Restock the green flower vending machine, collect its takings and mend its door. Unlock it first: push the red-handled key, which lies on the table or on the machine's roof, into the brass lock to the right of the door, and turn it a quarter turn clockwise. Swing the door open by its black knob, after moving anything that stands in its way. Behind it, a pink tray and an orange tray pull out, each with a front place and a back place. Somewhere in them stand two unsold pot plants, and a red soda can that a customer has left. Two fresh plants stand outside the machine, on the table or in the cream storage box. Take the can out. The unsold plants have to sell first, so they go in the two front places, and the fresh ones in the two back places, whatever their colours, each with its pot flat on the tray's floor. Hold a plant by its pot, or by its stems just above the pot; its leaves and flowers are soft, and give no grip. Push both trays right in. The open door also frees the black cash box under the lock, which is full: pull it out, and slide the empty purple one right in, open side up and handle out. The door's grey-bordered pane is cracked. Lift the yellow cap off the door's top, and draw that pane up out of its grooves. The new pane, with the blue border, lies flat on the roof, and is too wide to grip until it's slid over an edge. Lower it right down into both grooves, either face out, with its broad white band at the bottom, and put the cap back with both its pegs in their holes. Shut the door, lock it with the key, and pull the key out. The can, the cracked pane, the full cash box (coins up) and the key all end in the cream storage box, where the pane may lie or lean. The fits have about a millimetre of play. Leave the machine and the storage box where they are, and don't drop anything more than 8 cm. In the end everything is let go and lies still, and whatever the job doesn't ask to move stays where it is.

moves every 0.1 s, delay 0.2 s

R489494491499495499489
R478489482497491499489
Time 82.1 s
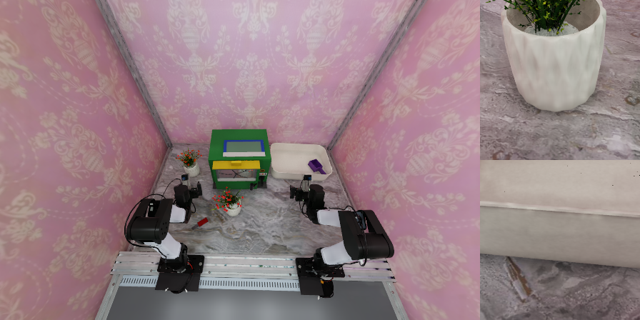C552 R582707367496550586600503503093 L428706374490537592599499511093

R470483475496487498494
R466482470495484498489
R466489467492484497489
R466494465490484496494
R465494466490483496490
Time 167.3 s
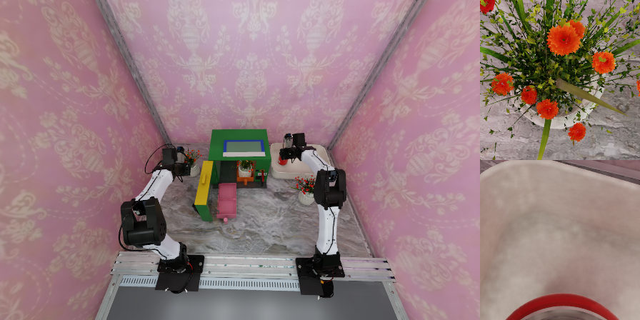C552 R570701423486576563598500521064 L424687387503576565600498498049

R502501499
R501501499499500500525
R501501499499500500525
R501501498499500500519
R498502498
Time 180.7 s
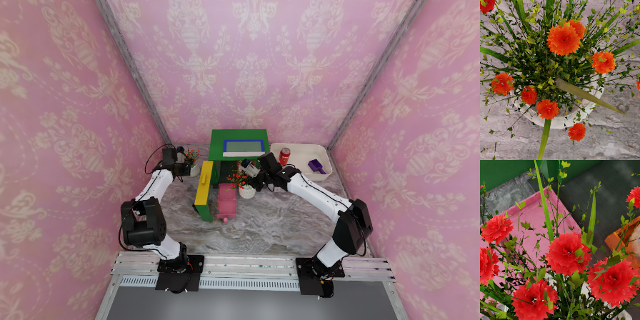C552 R506677357444575535555502584018 L424687387503576565600498498049

R456483515509492509490
R456485511508494509490
R459487509508496508490
R463484509508497508490
R467488510508499508490
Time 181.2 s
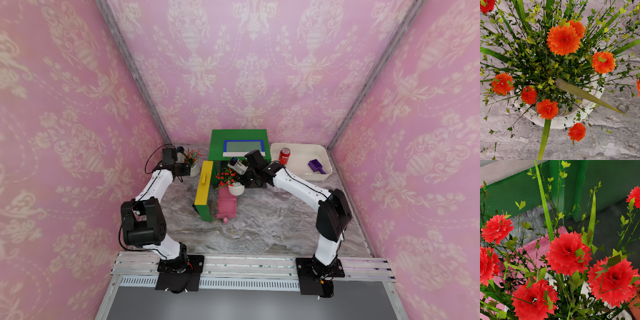C552 R493679361440573532548501587018 L424687387503576565600498498049

R474490510507500507490
R476491512507501507490
R479489513507501507490
R483488512508501508490
R486486511508501508490
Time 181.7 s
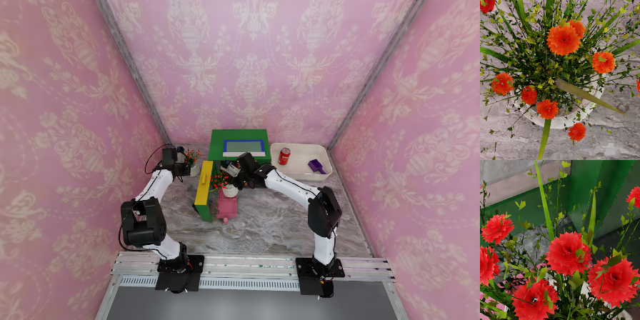C552 R485684361439573530545502589018 L424687387503576565600498498049

R487487511508501508490
R489492509507501507490
R490497506506501506490
R491499505505500506490
R491495506505500506490
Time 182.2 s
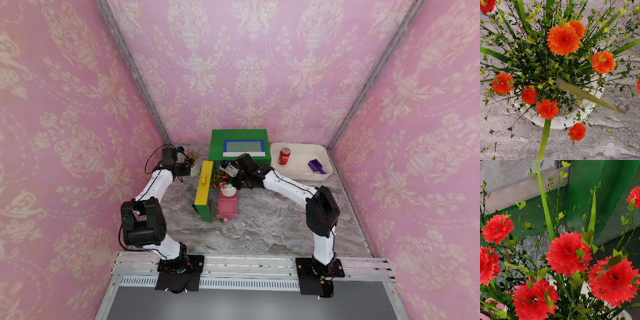C552 R483684362437571532546500589018 L424687387503576565600498498049

R490491507506500506490
R490488508506500506490
R490489507506500506490
R490489507505500506490
R491490507505500506490
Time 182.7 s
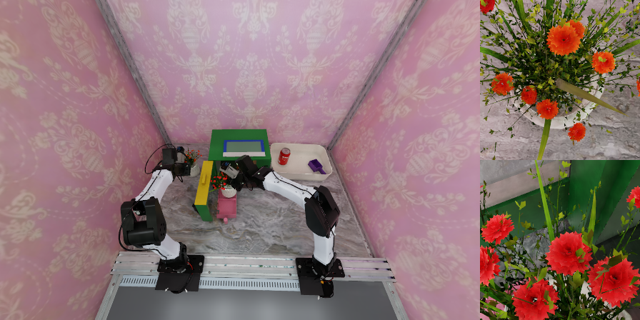C552 R483687362438571532546500589018 L424687387503576565600498498049

R491490506505500505490
R493492505504500504490
R495495503503500503490
R498497502
hold
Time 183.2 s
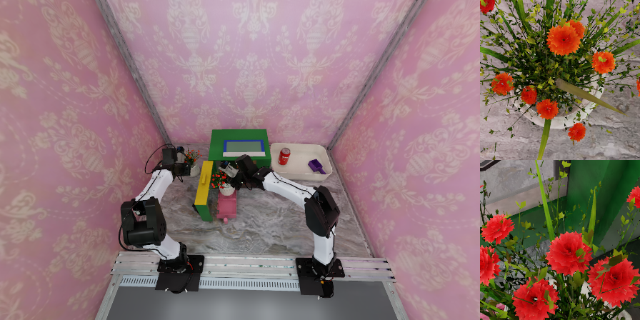C552 R481685363435568534546499589018 L424687387503576565600498498049

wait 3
R501502501499500499490
R501505501
R501507501498500498490
R501510501
R501512501498500498490
R501512501498500498490
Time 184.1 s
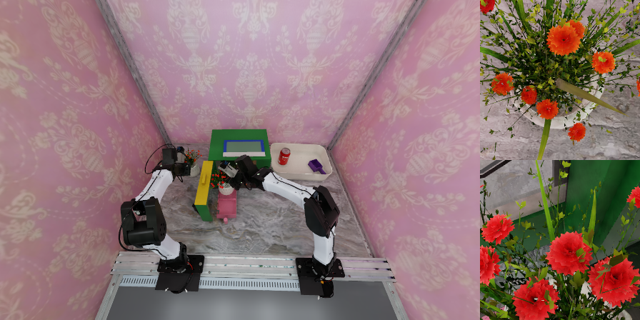C552 R481685364434567535546498589018 L424687387503576565600498498049

R501510501
R501511501498500498490
R501512501498500498490
R501513501497500497490
R501511501498500498490
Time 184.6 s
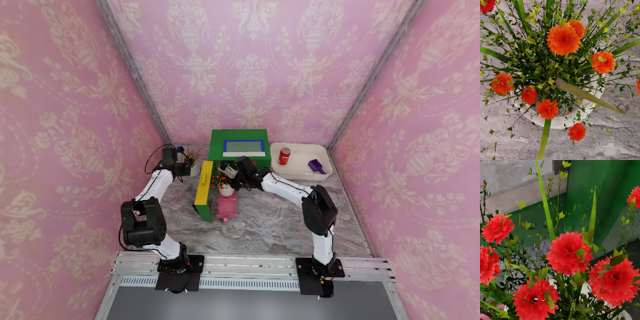C552 R480688364435568534546499589018 L424687387503576565600498498049

R501511501498500498490
R501509501
R501510501498500498490
R502510501498500498490
R502512501497500498490
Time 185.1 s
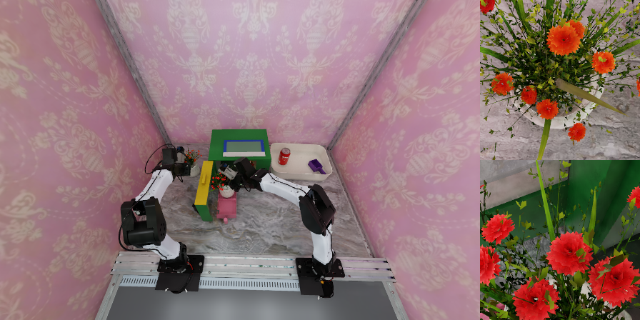C552 R480691364436570533546500589018 L424687387503576565600498498049

R502512501497500498490
R502512501497500498490
R501510501498500498490
R501510500498500498490
R502510500497500497490
